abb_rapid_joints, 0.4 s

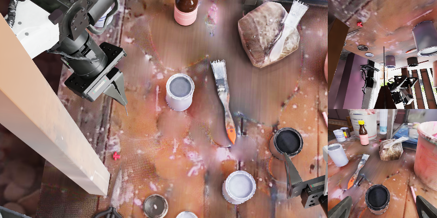R joints -4 80 14 44 -39 -16, 324 -230 110, 77 57 -30, 60 -80 2, 93. L joints -15 105 89 -79 38 -83, 286 126 168, -23 -57 -79, 94 -35 -2, 0. Camera 68 -33 980, 27 10 -96, 34 -94 0
T_ROB_R: MoveAbsJ [-4.5,80.0,13.5,44.0,-38.6,-15.8], vmax, fine, tool0;
T_ROB_R: g_MoveTo 92.8;
T_ROB_L: MoveAbsJ [-15.2,105.3,89.3,-79.1,37.9,-83.4], vmax, fine, tool0;
T_ROB_L: g_MoveTo 0.1;

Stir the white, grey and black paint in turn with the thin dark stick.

T_ROB_R: MoveAbsJ [-4.7,89.3,12.5,51.3,-42.0,-16.7], vmax, fine, tool0;
T_ROB_R: g_MoveTo 93.5;
T_ROB_L: MoveAbsJ [-15.3,105.5,89.4,-79.5,37.9,-83.4], vmax, fine, tool0;
T_ROB_L: g_MoveTo 0.0;
